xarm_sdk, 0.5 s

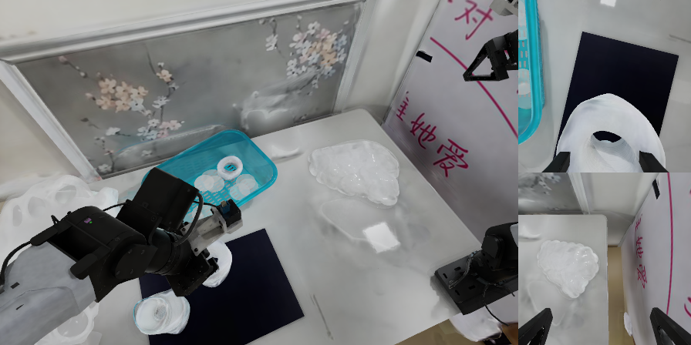R 274 -448 329, 52 0 -86, -1 -100 -1, 95. L 181 142 142, 8 -38 -92, -97 -26 2, 48. Camera -12 114 655, 54 -20 -82, -35 -94 0
right.set_servo_cartesian([274.0, -447.8, 329.1, -179.2, -31.0, -1.2])
right.set_gripper_position(850)
left.set_servo_cartesian([181.2, 141.8, 142.0, 178.5, -23.1, -74.4])
left.set_gripper_position(433)

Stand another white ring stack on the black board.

right.set_servo_cartesian([274.0, -447.7, 329.2, -179.2, -31.1, -1.2])
left.set_servo_cartesian([157.4, 148.8, 86.6, 179.5, -23.1, -71.8])
left.set_gripper_position(392)
